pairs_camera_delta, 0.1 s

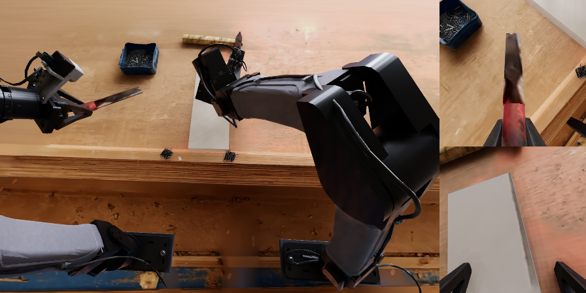R 9 -159 624, -1 -33 94, 95 30 12, 92. L -316 -87 493, 45 -7 89, 67 68 -29, 23. Camera 548, -3 -37 -93

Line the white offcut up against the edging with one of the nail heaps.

R: position x=-4 y=-10 z=-4 rotation rx=+3.4 ry=-1.7 rz=-1.0 grip=+1 | L: position x=+0 y=+0 z=+0 rotation rx=+0.0 ry=-0.1 rz=+0.0 grip=-23
